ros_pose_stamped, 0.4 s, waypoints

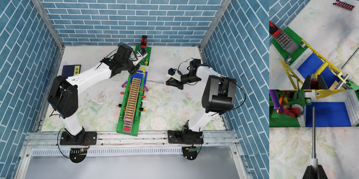R 318 -224 108, 16 75 -64, 98 -20 1, 11. L 382 -32 214, 54 -58 -61, -81 -55 -19, 12. Camera -171 13 890, 49 -3 -87, -1 -100 2
right_pose: {position: {x: 0.3185, y: -0.2242, z: 0.1082}, orientation: {x: -0.701, y: -0.574, z: -0.330, w: 0.264}}
right_gripper: {position: 0.0114}
left_pose: {position: {x: 0.3816, y: -0.0325, z: 0.2145}, orientation: {x: 0.773, y: -0.457, z: 0.421, w: 0.126}}
left_gripper: {position: 0.0120}

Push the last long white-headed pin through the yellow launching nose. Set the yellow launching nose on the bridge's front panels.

right_pose: {position: {x: 0.3126, y: -0.2208, z: 0.1075}, orientation: {x: -0.699, y: -0.572, z: -0.329, w: 0.275}}
right_gripper: {position: 0.0000}
left_pose: {position: {x: 0.3837, y: -0.0331, z: 0.2165}, orientation: {x: 0.773, y: -0.453, z: 0.427, w: 0.124}}
left_gripper: {position: 0.0000}
